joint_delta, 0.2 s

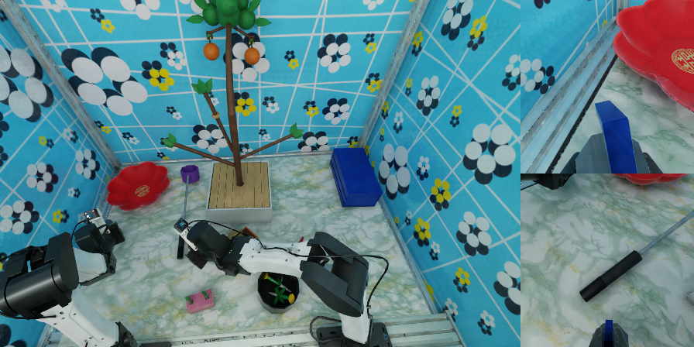R joints 61 110 72 0 6 3, 273 152 121, 47 63 -62, 81 -59 1, 6. L joints 25 108 32 49 2 1, 399 482 48, 83 34 -45, 38 -92 0, 38. Camera -65 -43 839, 65 -4 -76, -7 -100 -1

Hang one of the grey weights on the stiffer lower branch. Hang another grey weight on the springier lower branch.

R498432562378495498494 L455433503422453516462
